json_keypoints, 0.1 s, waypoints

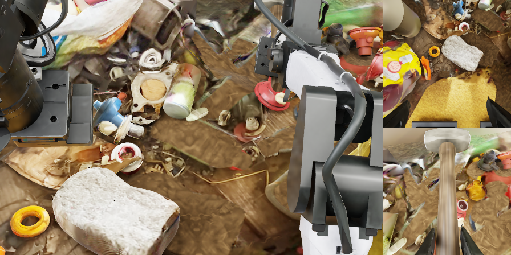R 644 -257 182, 82 -12 -55, -17 -98 -5, 30. L 276 113 348, 48 -1 -88, 0 -100 1, 92. Camera -125 -2 735, 72 -10 -69, -7 -100 6
{"right": {"points": [545.1, -243.0, 248.3, 648.3, -232.9, 183.0, 639.6, -281.6, 180.6]}, "left": {"points": [218.0, 114.4, 453.1, 275.8, 56.9, 348.8, 276.1, 168.7, 347.3]}}

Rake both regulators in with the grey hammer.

{"right": {"points": [569.1, -257.5, 218.8, 668.6, -267.5, 151.7, 664.3, -287.1, 151.2]}, "left": {"points": [217.9, 114.4, 453.2, 275.8, 56.9, 349.0, 276.1, 168.7, 347.4]}}
